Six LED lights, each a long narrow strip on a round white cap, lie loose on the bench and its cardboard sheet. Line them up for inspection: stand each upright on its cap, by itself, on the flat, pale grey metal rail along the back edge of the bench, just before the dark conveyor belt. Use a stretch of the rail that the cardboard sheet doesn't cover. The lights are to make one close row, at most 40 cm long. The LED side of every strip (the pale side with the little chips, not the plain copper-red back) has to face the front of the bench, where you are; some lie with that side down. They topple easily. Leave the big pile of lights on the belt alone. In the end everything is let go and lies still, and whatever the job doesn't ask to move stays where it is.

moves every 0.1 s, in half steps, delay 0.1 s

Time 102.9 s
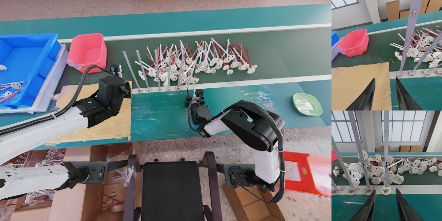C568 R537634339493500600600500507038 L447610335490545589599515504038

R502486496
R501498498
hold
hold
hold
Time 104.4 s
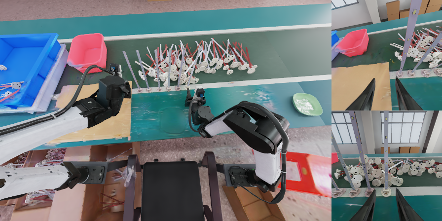C568 R537632339494499600600500506038 L447610335490545589599515504038

hold
hold
hold
hold
hold
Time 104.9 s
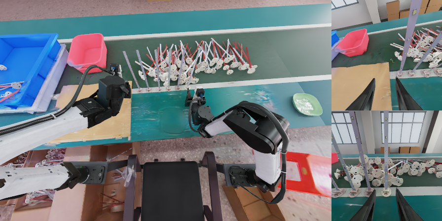C568 R537632339494499600600500506038 L447610335490545589599515504038

done
